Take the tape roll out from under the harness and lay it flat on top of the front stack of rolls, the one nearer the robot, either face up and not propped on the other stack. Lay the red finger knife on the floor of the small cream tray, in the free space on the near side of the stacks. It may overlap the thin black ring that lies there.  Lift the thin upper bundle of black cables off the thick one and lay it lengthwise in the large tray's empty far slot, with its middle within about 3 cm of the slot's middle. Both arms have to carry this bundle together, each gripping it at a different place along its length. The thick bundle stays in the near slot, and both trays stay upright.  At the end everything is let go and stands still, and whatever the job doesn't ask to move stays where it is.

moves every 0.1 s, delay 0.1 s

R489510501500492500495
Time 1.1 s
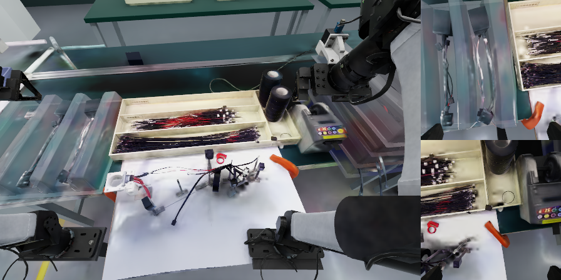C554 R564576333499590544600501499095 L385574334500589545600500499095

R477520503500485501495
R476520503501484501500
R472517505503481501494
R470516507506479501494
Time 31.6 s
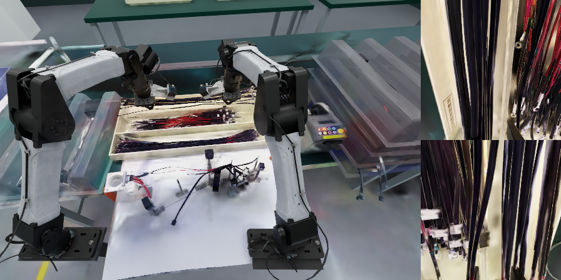C554 R517630397498595530489470595029 L439631389493595530512530405023

R497526531 L500525532503502501500
R497528522500499500500 L500527522500502500500
R497525513 L500524515
R498523508498499500500 L500522511498502500500
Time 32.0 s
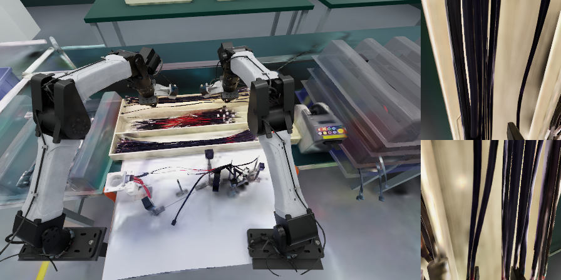C554 R517637405498595531489469594029 L438638396493595531512531406023

R498521506 L501521508498502500500
R498519506498499500500 L502519508498502499500
R498518504 L501517506498502499500
R498516503 L501516506498502499500
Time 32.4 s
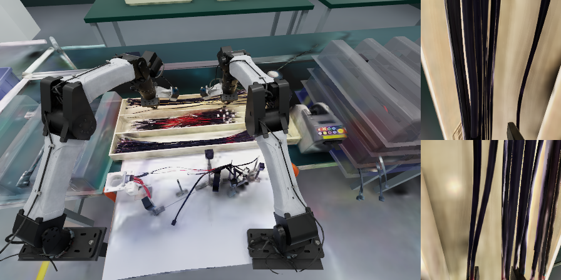C554 R517641406498595530489470595030 L438642397492595529512530405023

R498516502497499500500 L501516505497502499500
R498517503 L501516505497502499500
R498519502497499500500 L501518504497502499500
R499517499497499500500 L501516501497502499500
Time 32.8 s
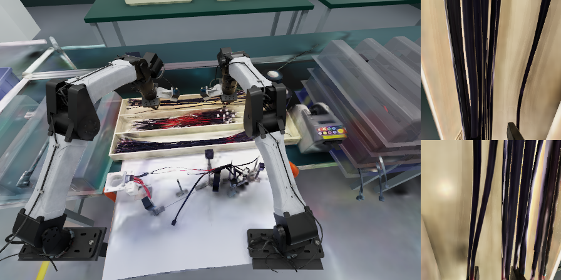C554 R517644408498596529489471595030 L438645399492596528512529405023

R499513499 L501513500498502499500
R498510499 L501509501
R498510500 L501509502
R498510500 L501509502
R498510500 L501509502
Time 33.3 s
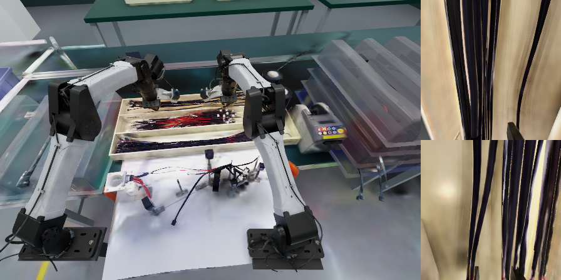C554 R517645407498596529489471595030 L438646398492596528512528405023

R499509499 L501509501
R499507499 L502507501
R499503500 L502503502
R499503500 L501502501
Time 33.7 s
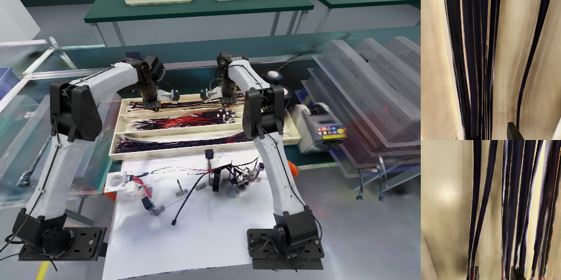C554 R517646407498596528489472596030 L438648399493596527511527404023

R500502500
hold
hold
hold
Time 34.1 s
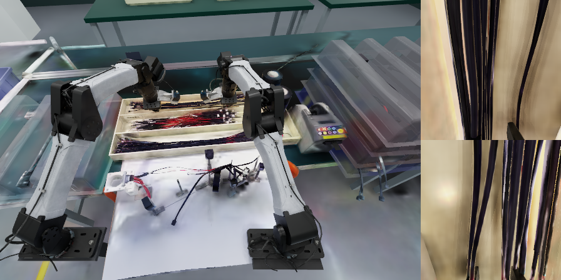C554 R517647407498596527489473596030 L438648399494596527511527404023

hold
hold
R500500500500499500514 L500499500500500501514
R500500500500500500514 L499499500500500501514
R501500500500500499508 L499499500500500501509
